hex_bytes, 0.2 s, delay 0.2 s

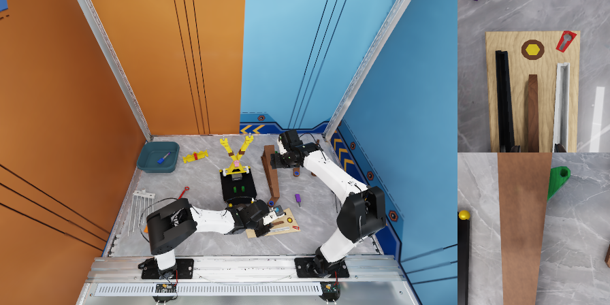R 231 711 532, -8 87 49, 99 3 10, 77. L 169 825 290, 69 70 18, 26 0 -97, 23. Camera 876, -1 76 64, 100 1 0

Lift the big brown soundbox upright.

8077CA8397FD7D77EE329800800800800800800BFD
